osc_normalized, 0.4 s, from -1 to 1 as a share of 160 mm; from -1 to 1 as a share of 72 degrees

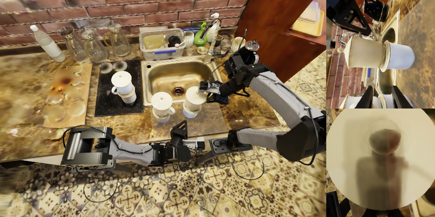R 202 -245 160, 12 45 -89, 98 -22 2, 16. L 95 -111 135, 81 -55 -21, -30 -8 -95, 30. Camera -119 16 761, 45 -5 -89, -13 -99 -1

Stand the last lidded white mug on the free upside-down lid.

[0.003, 0.003, 0.008, 0.002, 0.002, 0.001, 0.75, 0.000, 0.000, 0.000, 0.000, 0.000, 0.000, 0.34]
